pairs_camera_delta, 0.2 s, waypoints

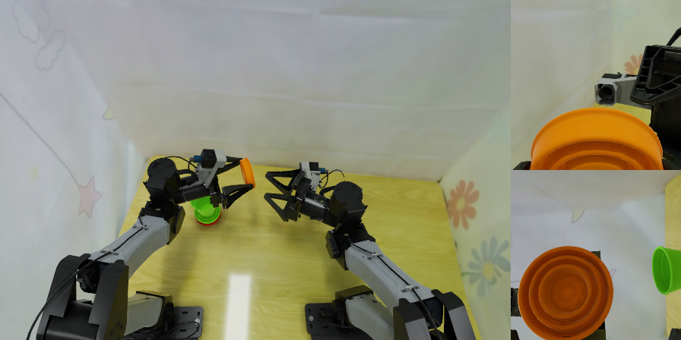R 35 41 721, -89 -36 27, 0 59 81, 91. L -28 10 712, 95 -25 18, 31 80 -52, 73. Camera 852, 1 -54 -84

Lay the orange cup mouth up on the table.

R: position x=+0 y=-12 z=-11 rotation rx=+2.6 ry=-0.3 rz=+0.6 grip=+1 | L: position x=+1 y=+1 z=+0 rotation rx=-0.3 ry=-0.4 rz=-0.5 grip=-15
